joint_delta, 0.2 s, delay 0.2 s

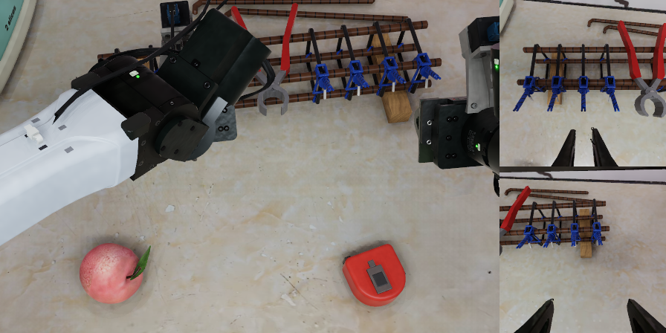R joints 14 72 52 -26 6 6, 351 -235 170, 70 6 -71, 9 -100 1, 76. L joints -42 104 84 -42 -29 -41, 377 73 158, 64 9 -77, 13 -99 -1, 18. Camera 4 -2 710, 47 0 -88, -1 -100 -1

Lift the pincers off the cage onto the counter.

R500500500500500500499 L499528532494506506540
